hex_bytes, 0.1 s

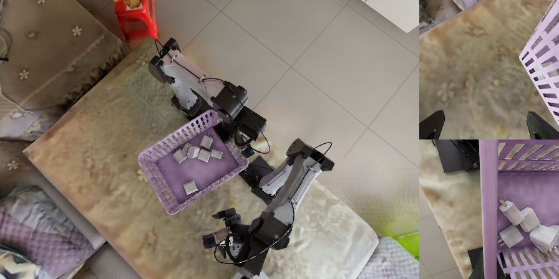R 71 770 126, 2 97 -25, -84 -12 -52, 4. L 25 770 -189, -63 77 -8, -14 -1 99, 92. Camera 987, 0 99 15, 100 0 0

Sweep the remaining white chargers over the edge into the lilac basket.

8098728447FD7F7833FFF800800800800800800000
